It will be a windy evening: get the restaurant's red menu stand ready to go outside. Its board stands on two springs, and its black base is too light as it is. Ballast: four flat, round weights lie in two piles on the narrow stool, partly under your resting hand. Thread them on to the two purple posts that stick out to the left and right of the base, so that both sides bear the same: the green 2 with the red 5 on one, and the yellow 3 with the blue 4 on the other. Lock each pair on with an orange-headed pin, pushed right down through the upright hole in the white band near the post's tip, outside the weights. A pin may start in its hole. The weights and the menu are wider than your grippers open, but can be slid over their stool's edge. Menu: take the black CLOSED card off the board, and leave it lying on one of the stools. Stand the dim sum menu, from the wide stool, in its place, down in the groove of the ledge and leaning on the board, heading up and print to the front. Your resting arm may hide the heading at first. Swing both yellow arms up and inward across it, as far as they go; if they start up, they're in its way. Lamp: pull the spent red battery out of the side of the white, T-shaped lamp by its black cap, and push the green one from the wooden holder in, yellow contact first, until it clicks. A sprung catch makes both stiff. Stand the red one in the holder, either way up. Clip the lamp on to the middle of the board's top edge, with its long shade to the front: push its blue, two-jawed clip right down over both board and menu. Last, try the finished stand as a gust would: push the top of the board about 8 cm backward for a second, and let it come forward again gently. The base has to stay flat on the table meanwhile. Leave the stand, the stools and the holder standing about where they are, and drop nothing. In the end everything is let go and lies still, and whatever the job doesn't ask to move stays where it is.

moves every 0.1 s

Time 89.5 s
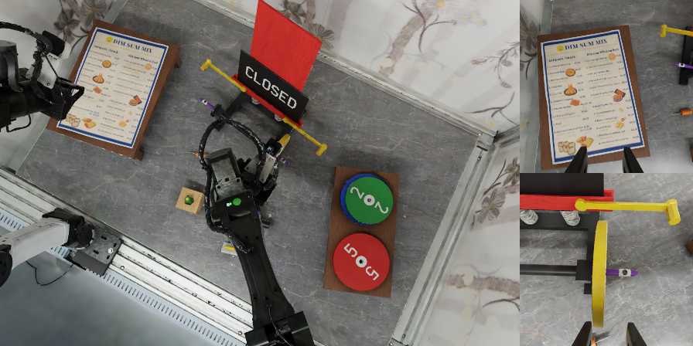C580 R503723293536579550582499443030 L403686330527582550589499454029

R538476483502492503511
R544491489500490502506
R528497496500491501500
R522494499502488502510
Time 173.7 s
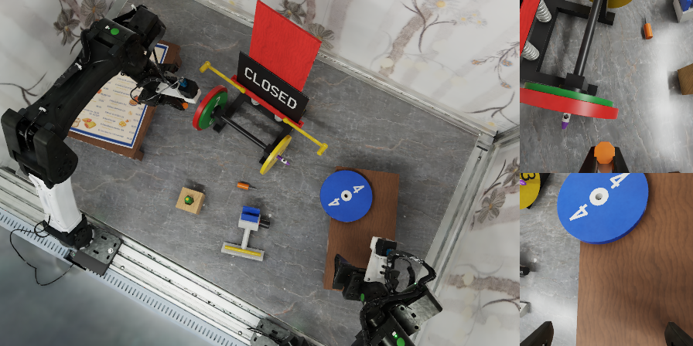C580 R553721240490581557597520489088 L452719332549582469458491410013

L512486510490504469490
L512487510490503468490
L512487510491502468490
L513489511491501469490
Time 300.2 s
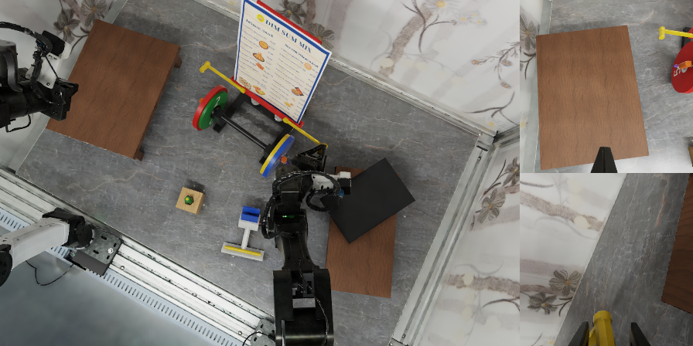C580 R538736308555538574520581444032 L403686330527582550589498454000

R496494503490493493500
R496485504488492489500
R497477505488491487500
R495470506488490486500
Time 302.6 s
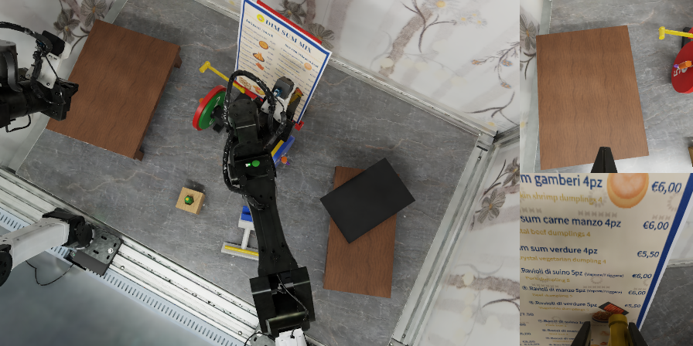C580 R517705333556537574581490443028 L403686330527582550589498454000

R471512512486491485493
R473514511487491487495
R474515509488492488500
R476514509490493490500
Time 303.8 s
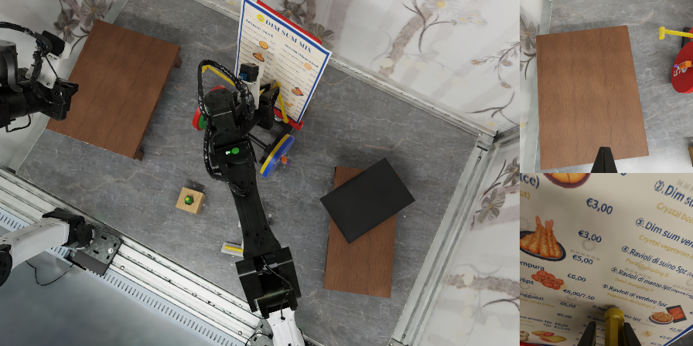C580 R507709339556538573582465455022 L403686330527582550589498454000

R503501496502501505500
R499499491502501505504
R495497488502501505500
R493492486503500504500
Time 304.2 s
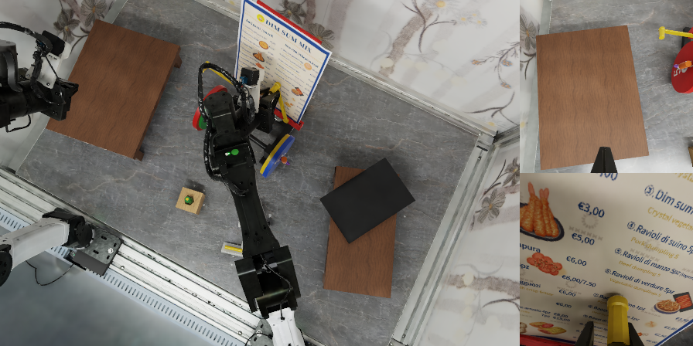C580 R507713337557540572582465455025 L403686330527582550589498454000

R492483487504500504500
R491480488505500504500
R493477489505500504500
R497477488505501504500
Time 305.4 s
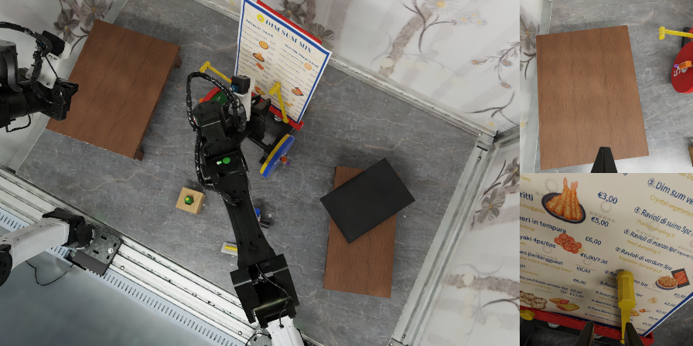C580 R502711333554541573584466457025 L403686330527582550589498454000

R504482495504502502500
R503488497503501501500
R502498499
R501505500
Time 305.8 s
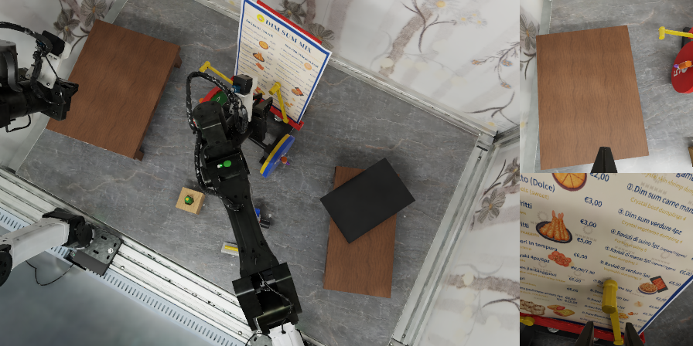C580 R503706331555539574584470454025 L403686330527582550589498454000

R500505501
R500502502
R500502502
R500502502
R500502502
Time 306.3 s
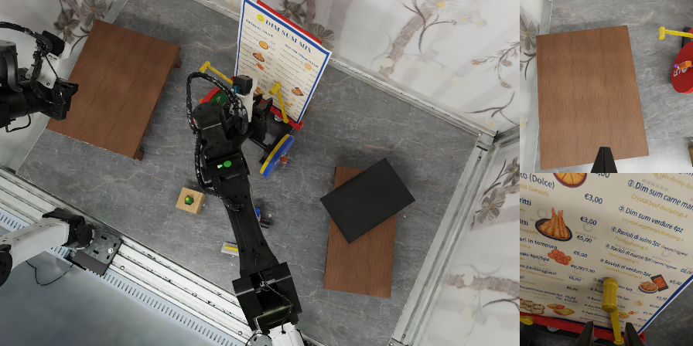C580 R503706331555539574584469454025 L403686330527582550589498454000

R500502502
R499503501
R499503501
R499503501
R500503501
R500503501
R499503501
R499503501
R499503501
R500503501
R500502501
R499502501
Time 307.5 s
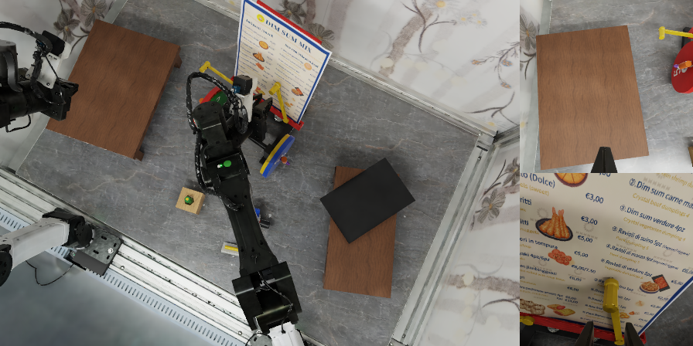C580 R503706331555539574584470454025 L403686330527582550589498454000

hold
hold
hold
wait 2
R506499490498500503500 L509501508502496494514
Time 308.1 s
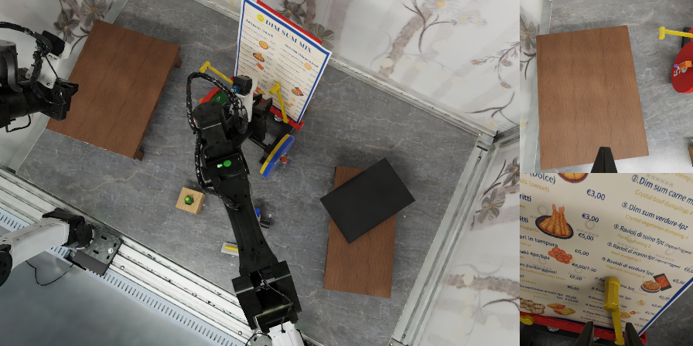C580 R503707331555539574584469455025 L403686330527582550589498455001

R512500480495499506500 L517502516504492487506
R518498468493499508500 L523508519504490483505
R525491458493499509500 L527511518504490481500
R528480456496500510500 L529509517505491481500
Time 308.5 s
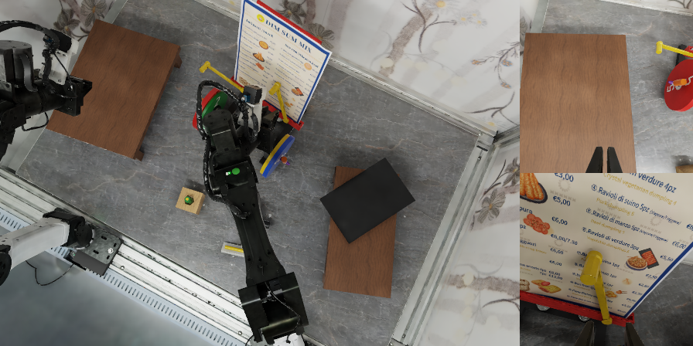C580 R508709323552548571585469458025 L408692334532579552592487463005

R527479456497500510500 L529507516505491481500
R524484456496500510500 L529505517506491480500
R523491455494499509500 L529505517506491480500
R516496465494499507500 L522500513506493484500
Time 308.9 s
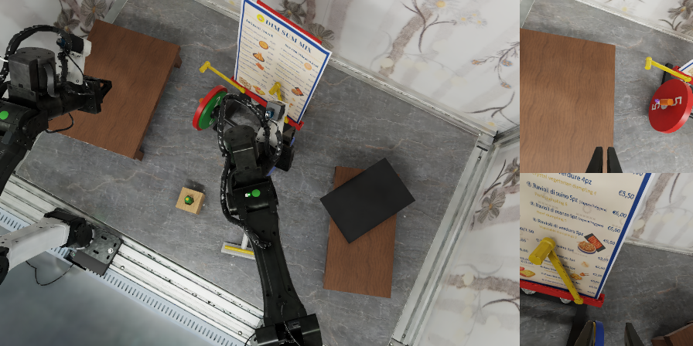C580 R516704312549554569587475458025 L416699337539573556592473471005

R516495465494499507500 L522498514506493484508
R517495462494499508500 L523499514506493483508
R522495454492499509500 L527505514505493482500
R517494463495500507500 L521502511504495486500
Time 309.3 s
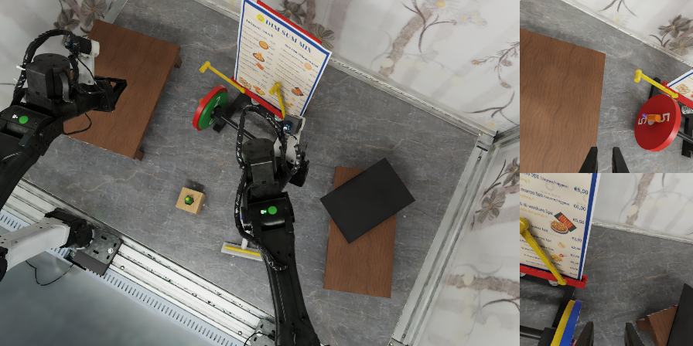C580 R522701303545560566589478459025 L422702339545567560589461476013

R516493463495499508500 L522501513505494485500
R515497461493499508500 L523504515505493484500
R519499454492499509500 L527513515503492483500
R515498463494499507500 L519509513502493487500
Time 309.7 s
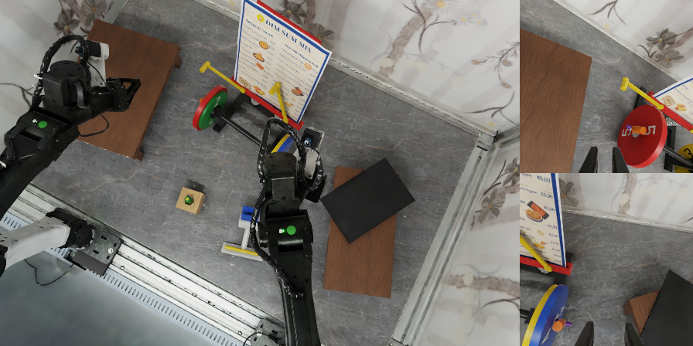C580 R528698294542565564590482459025 L429707341550560562584450481013

R514497461494498507500 L519505515504493486508
R513499460493497507500 L520503517505492484508
R518500453491497508500 L525510516504491482505
R520496450491497508500 L526514516503491482505
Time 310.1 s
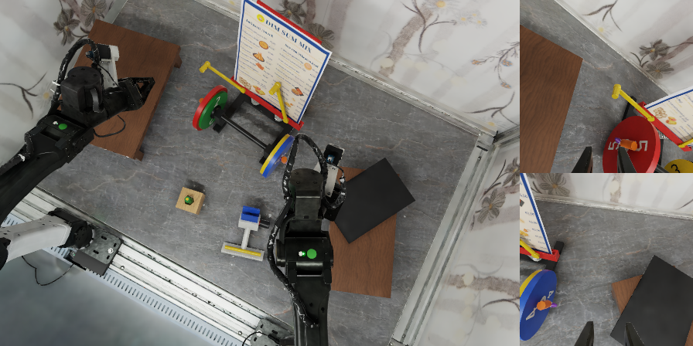C580 R535696284538570561590487459025 L435712344554554565578439486022

R518495450491496508500 L526511517504490481505
R515498451490495508500 L525507518505490480500
R514498452491495508500 L524508517505490481500
R515496453492495508500 L524511515504490482500
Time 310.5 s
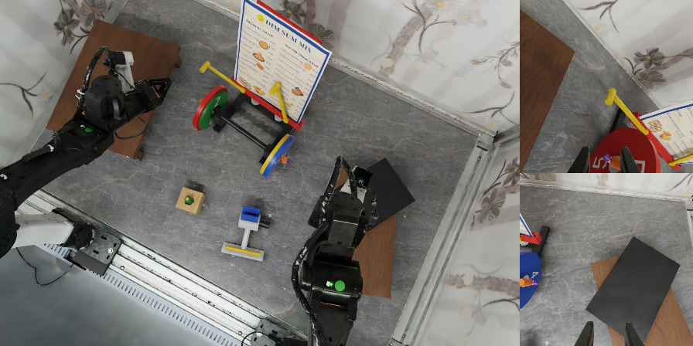C580 R543693273534575557591490459025 L442719347556547568570429492026

R515492454494496508500 L523513513503490482500
R506492467496495506500 L516505511504493486500
R505489471497496506500 L516507512503494489507
R507490472498497505500 L517507514503494491507
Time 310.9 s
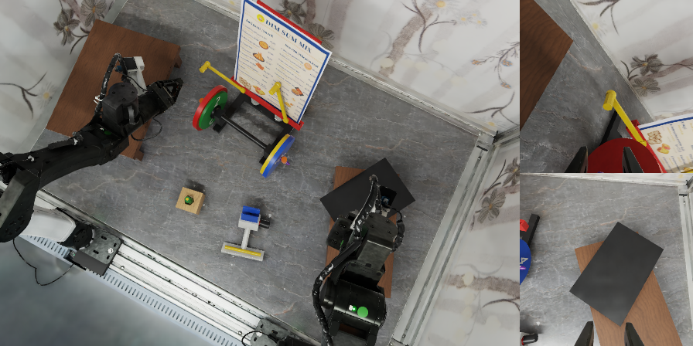C580 R551691262530580552591494458025 L448727350556541572561421497030

R511489471499499505500 L519513513501495492500
R509489472499499504500 L518511512501496493500
R502490478500498504500 L515502513503496493500
R499491481500497503500 L514495515504497494500
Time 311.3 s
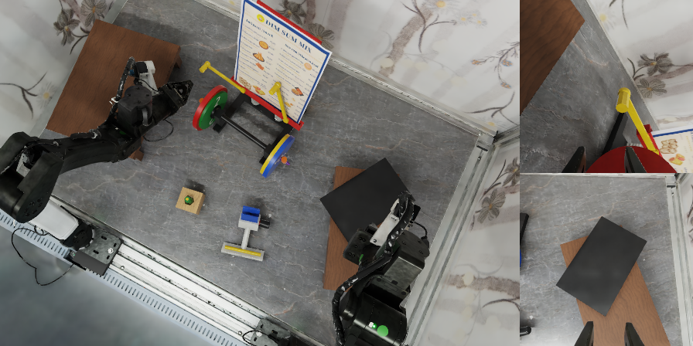C580 R556689256529581550589496455025 L452734351556542572558419502032

R498493483499497503500 L513493515504498495500
R497493484499497503500 L511493514504498496500
R497493486500497503500 L509495512504499497500
R496495487500497503500 L509498511503499498500
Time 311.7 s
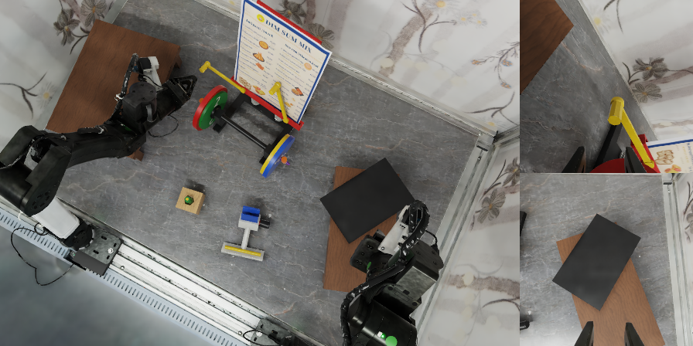C580 R559687252528582550589497455025 L455734355556539573556417501032

R496497487500497503500 L509499511502499499500
R496496488500498503500 L509498511502499499500
R495496490500498502500 L507497508
R494496492500498502500 L505499505
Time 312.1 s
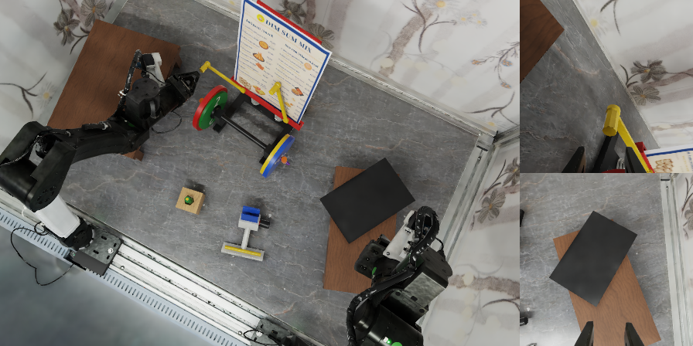C580 R560687250527583549589497455025 L457733358557538573555417500032

R492497494500497502500 L504500503
R493498494 L504500503
R493498495 L504500502
R493499495 L503500502
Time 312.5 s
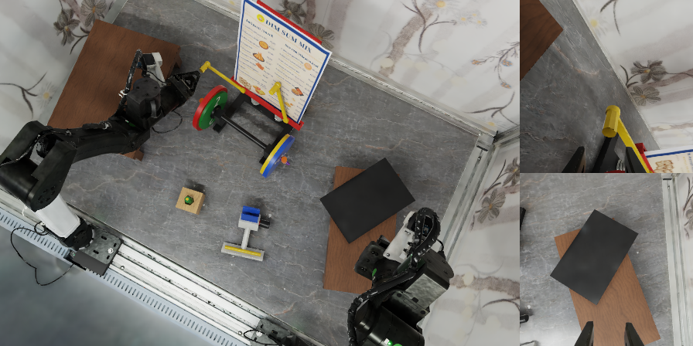C580 R560687250526583549590498456025 L457733358556538573555417500032

R494498496 L502500502
R495497497 L501499502
R497497497 L501497502
R498497498 L501497501
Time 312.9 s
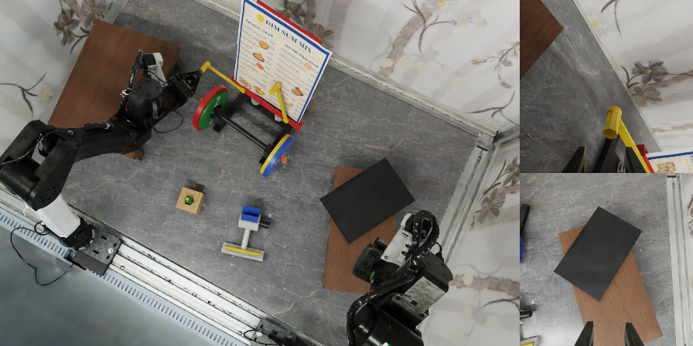C580 R558686249524583550590499457025 L458734358556538574556417501032

R500499500 L501498500
hold
hold
hold
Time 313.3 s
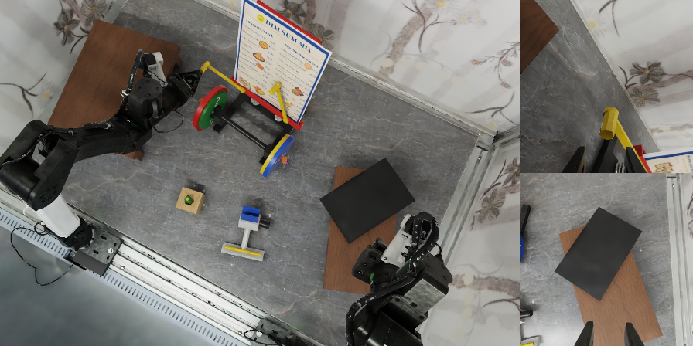C580 R558686248524583550590499457025 L458733358556537574555417500032

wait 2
L503503507
L507506513
L511507519
L512508520
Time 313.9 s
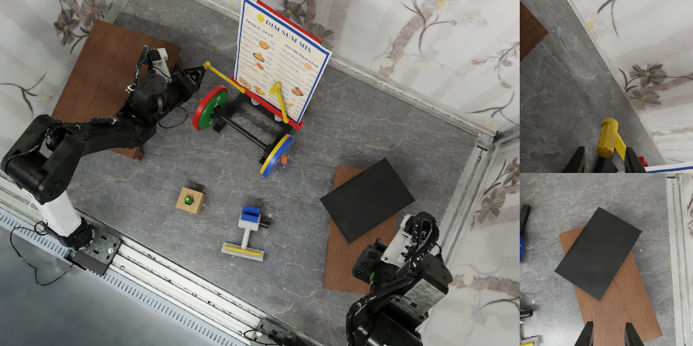C580 R558686248524583550590499457025 L461734362556536574555416500032

L508505513
L503504506
L498507499499501503500
L496510498499502505500
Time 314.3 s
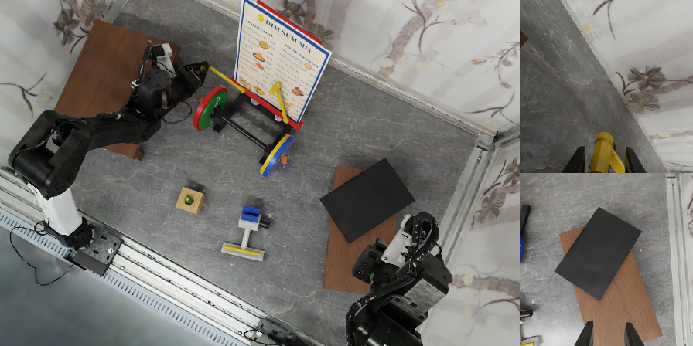C580 R558686248524583550590499457025 L463735365556535575554416499032

L498504498501504509495
L500499497503505512495
L503490498506507515500
L504479500509508516500
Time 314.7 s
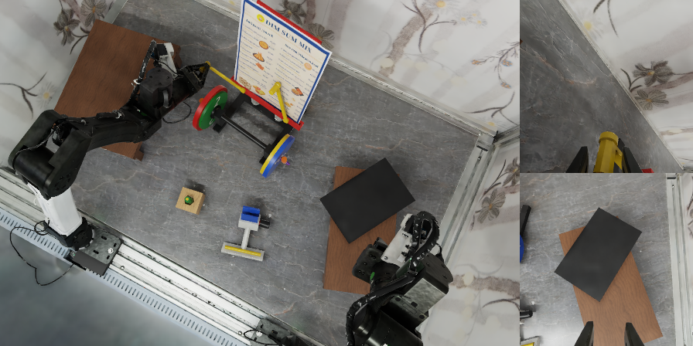C580 R558686249524583550590499457025 L463736365556539573562422494028

L506469500511508517500
L507462499512508517500
L509461497513509517500
L512461495513509516500
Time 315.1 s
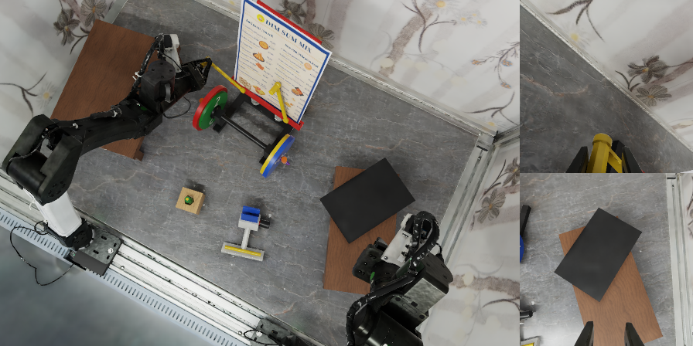C580 R558686249524583550590499457025 L465728366554540574572433482028

L513464493513509517500
L515465492513509517500
L516465490513510517500
L517466488513510517500
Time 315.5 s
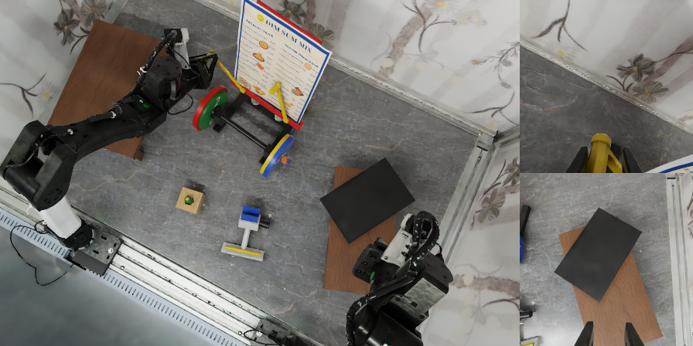C580 R558686249524583550590499457025 L470720365554539575580448470028

L518469486512510517500
L518471486512510517500
L519473485512510517500
L518474484512509517500
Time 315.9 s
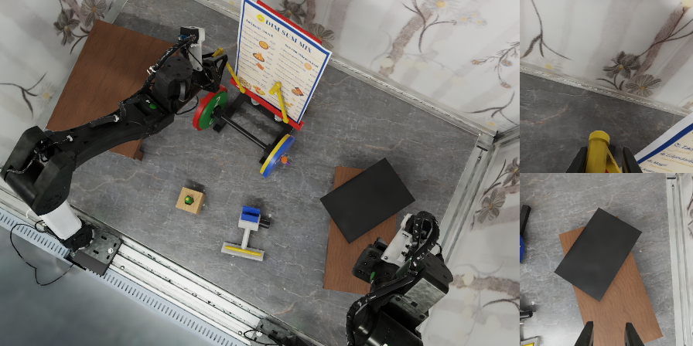C580 R558686249524583550590499457025 L476715362555539574583465457028

L518475483513509517500
L518476483513509517500
L518478482513509517500
L518480483513508517500
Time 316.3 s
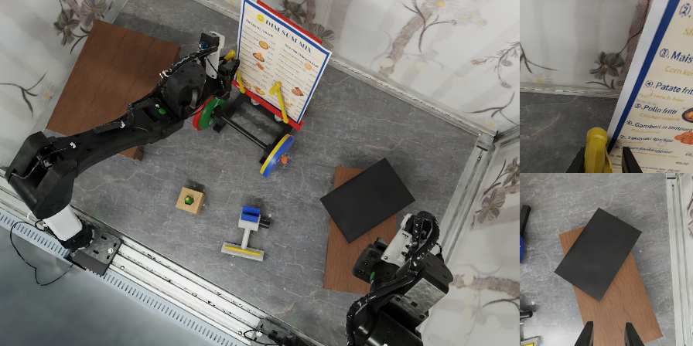C580 R558686249524583550590499457025 L483711358556538574583481447028

L518483483513508517500
L518486483513508517500
L518491484512508517500
L518496484512507517500
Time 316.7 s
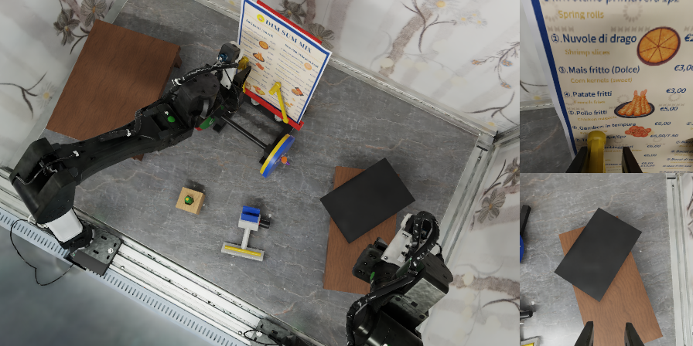C580 R558686249524583550590499457025 L491706351557537574579501439028

L518502484512507517494
L518508484511507518494
L517511485510507517500
L516511486509507515500
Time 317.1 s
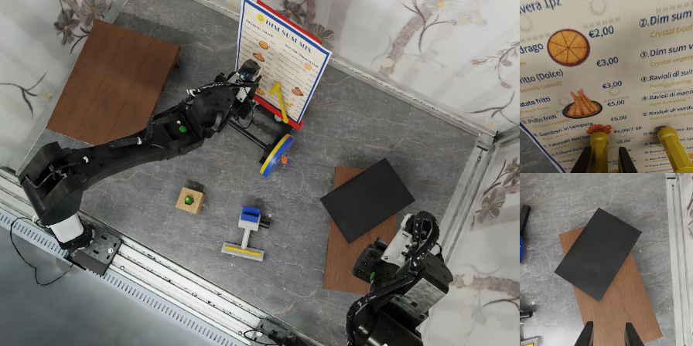C580 R558686249524583550590499457025 L497707346557537574573519434022

L514512487507506513500
L513511489506505512500
L509507493504504508500
L504504497503502506500
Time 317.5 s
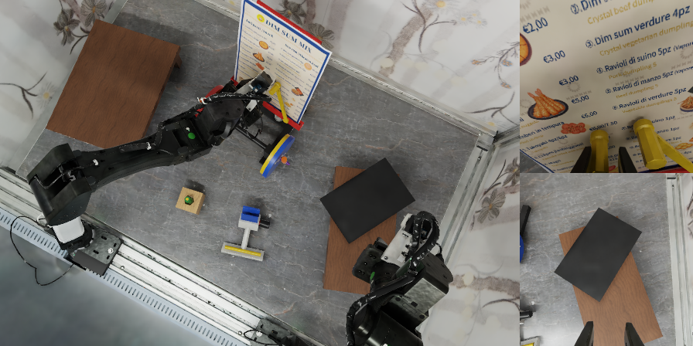C580 R558686249524583550590499457025 L500709343556537574568530433022

L502503498501502504500
L502503497500502503500
L503504497
L503504496499502501500
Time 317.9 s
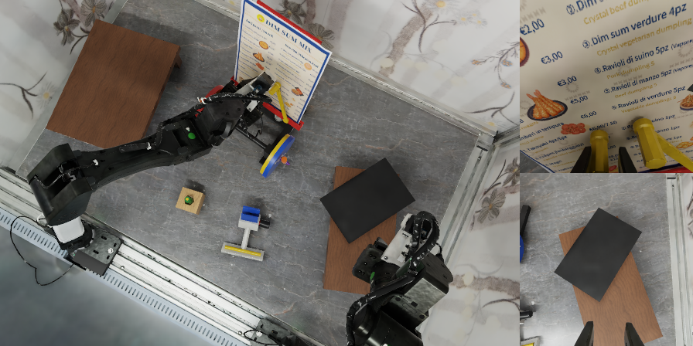C580 R558686249524583550590499457025 L500709343556537574568531433022

L500502500498500499500
L495500504497499498500
L492498499497499498500
L490496494496499497500
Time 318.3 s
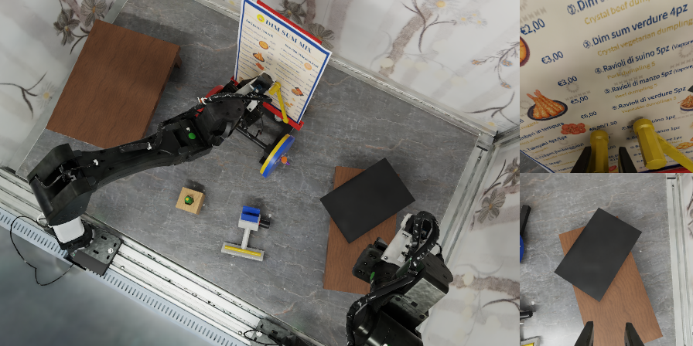C580 R558686249524583550590499457025 L500709343556537574568531434022

L489495489497500498500
L487494490497500498500
L487491490
L489488490
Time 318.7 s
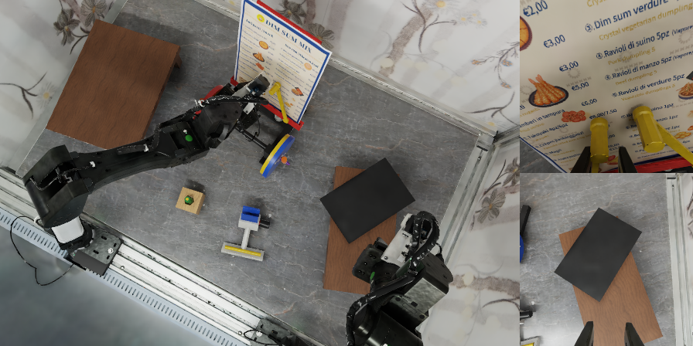C580 R558686249525583550590499457025 L498710342555539574568529433022

L488487489
L488488489
L488488489
L490489492
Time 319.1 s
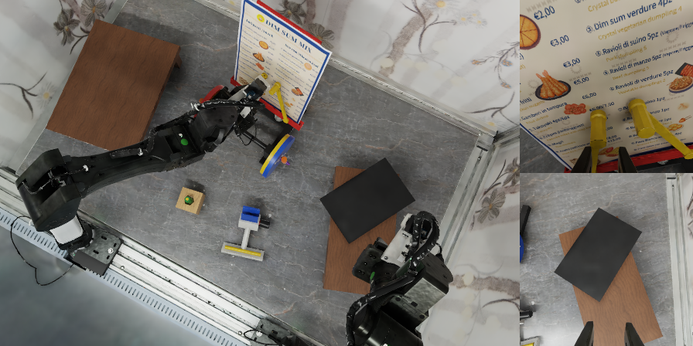C580 R558686249525583550590499457025 L497709339556539573568529432022

L491491494
L491492496
L491493497
L492492497
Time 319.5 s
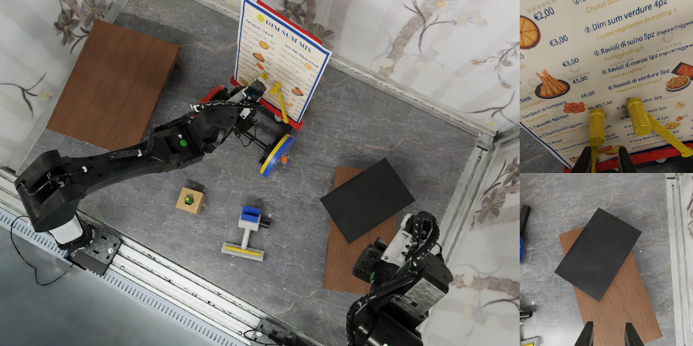C580 R558686249525583550590499457025 L497709339556539573568529432022

L492492497
L493492498
L496495499
L498500500
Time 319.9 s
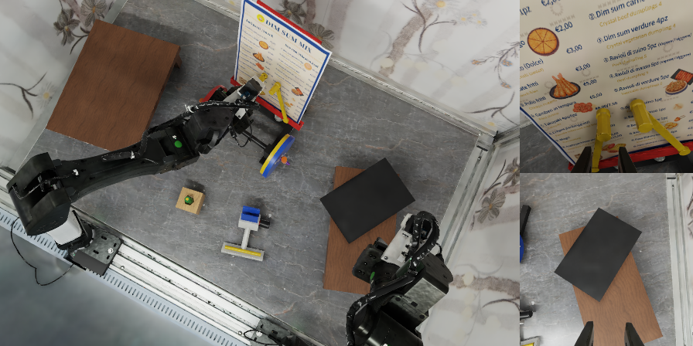C580 R558686249525583550590499457025 L495706338557537573569527433022

L499504500
L499504501
L499503501
L500501501
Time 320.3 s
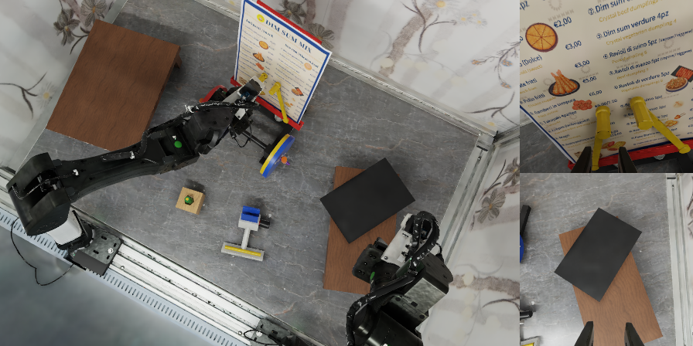C580 R558686249525583550590499457025 L495706338557538573569527433022

hold
L497506495501503507500
L493511490502505514500
L488513483503508520500
L485510479504511523500
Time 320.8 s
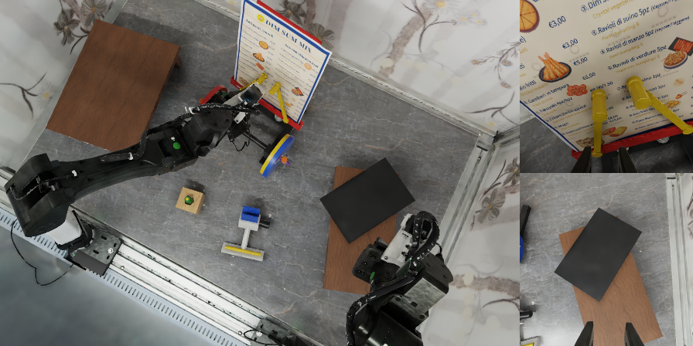C580 R558686249525583550590499457025 L492710335554545571562535430022

L485506475505512524505
L485505474506513525500
L484508473506513526500
L482511473505513527500
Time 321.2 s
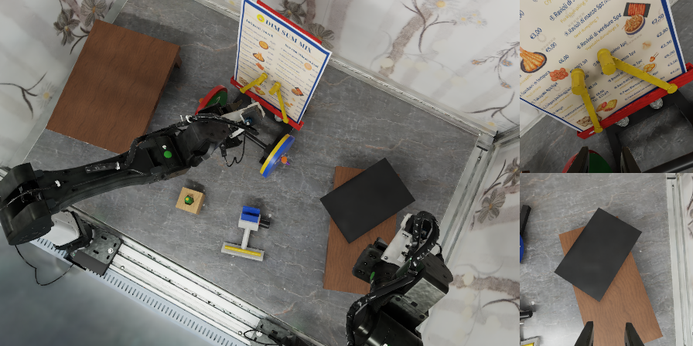C580 R558686249525583550590499457025 L488711327552553567543551425027

L481512474505513527500
L480511475505512527500
L480510476506512527500
L479510476506512527500
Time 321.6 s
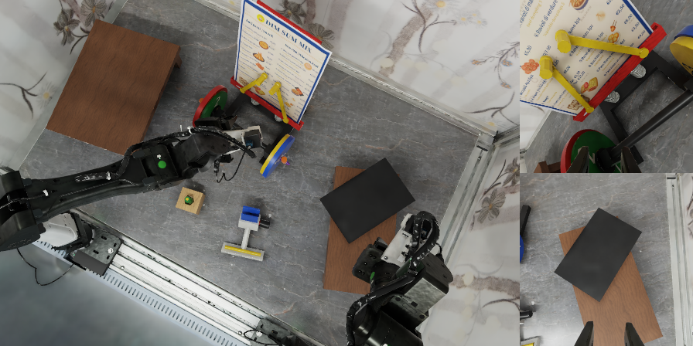C580 R558686249525583550590499457025 L484713320548562563523560423027

L478510477506511527500
L477510477506511527500
L477509477506511527500
L477508478506511527500
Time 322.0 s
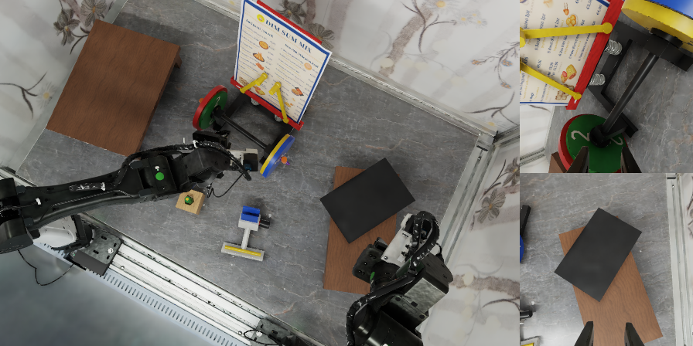C580 R558686249524583550590499457025 L479716311539570560495566425027

L477507478506511527500
L477506479507511527500
L478503480507511526500
L479500481507511525500
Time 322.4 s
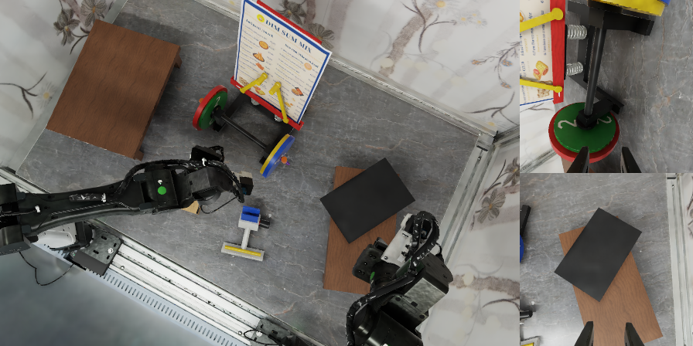C580 R558686249524583550590499457025 L473720302527577558469564430027

L480498481507511525500
L481498481507511525500
L481499481507511525505
L479502482507511526505
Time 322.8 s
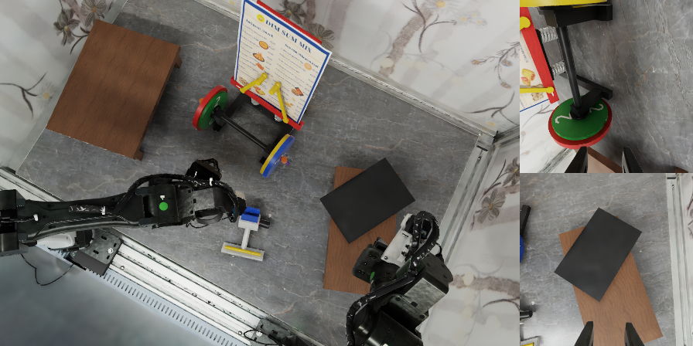C580 R558686249524583550590499457025 L469720296519578559450560437029

L479505482507511527500
L479507482507511528500
L480508481507511529500
L479508481507511529500
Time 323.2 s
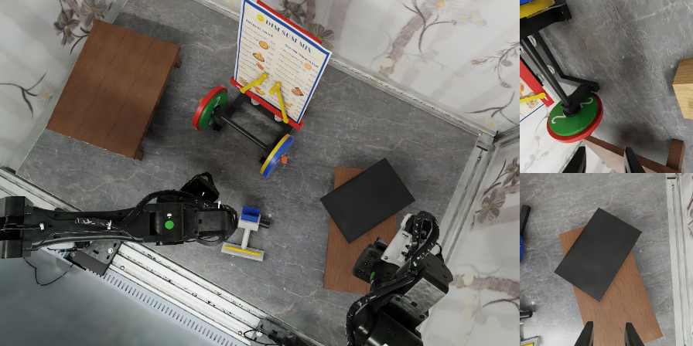C580 R558686249524583550590499457025 L465722287508579561429548449031

L479507482507511529500
L478506482507511529500
L478505483507511529500
L478505482507511529500
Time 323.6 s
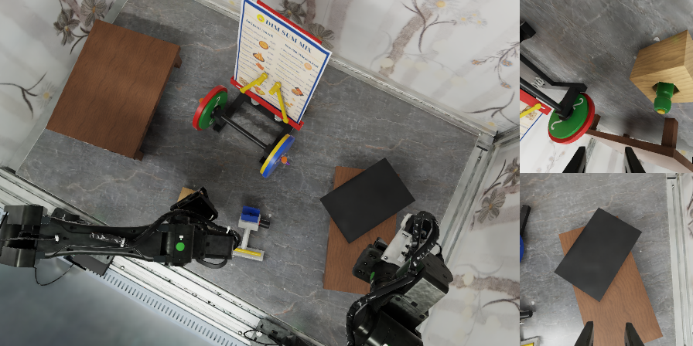C580 R558686249524583550590499457025 L461725279499577564414532460031

L480505482508511529500
L482505482508512528500
L483509485508512526500
L484510489507511524500
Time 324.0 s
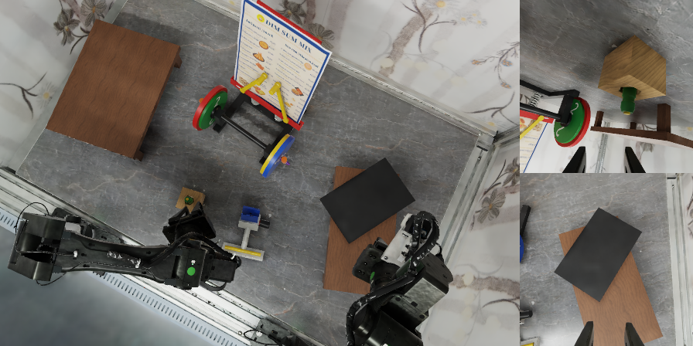C580 R558686249524583550590499457025 L458728272491573568405515471031

L486509495506508520500
L487509503506505516500
L487508508505503513500
L487509511505502512500
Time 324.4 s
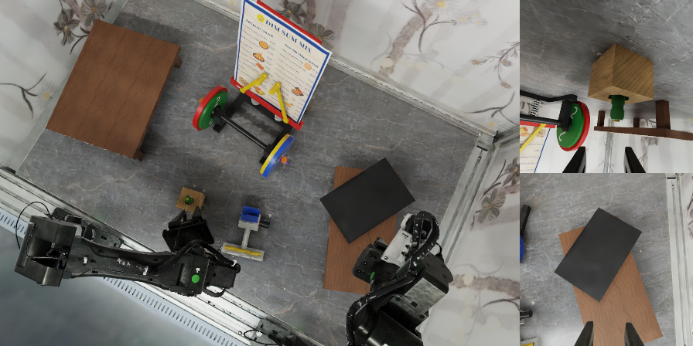C580 R558686249524583550590499457025 L457730270489571569403509476031

L489510510505502511500
L491510510504502509500
L491510511504501509500
L492510512504501509500
